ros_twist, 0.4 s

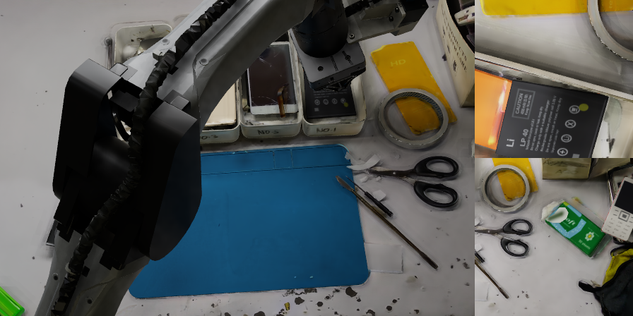R 272 -277 322, 48 0 -87, 0 -100 0, 93. L 453 -78 93, 21 -23 -95, -95 -30 -14, 49. Camera -4 5 704, 48 4 -88, 1 -100 -4

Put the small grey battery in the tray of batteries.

right_twist: {linear: {x: 0.000, y: 0.000, z: 0.000}, angular: {x: 0.00, y: 0.00, z: 0.00}}
right_gripper: {position: 0.093}
left_twist: {linear: {x: 0.001, y: 0.000, z: -0.005}, angular: {x: 0.00, y: 0.00, z: 0.00}}
left_gripper: {position: 0.036}
